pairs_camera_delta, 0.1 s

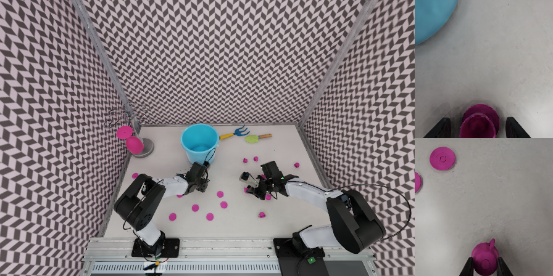R 212 265 865, -51 38 77, 39 -70 60, 22. L -27 239 930, 28 18 94, 87 38 -33, 51. Camera 887, -2 -64 -77

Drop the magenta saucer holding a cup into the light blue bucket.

R: position x=-2 y=-5 z=-4 rotation rx=+0.9 ry=-0.7 rz=+0.5 grip=-6 | L: position x=+0 y=+4 z=+6 rotation rx=+0.3 ry=+0.1 rz=-0.1
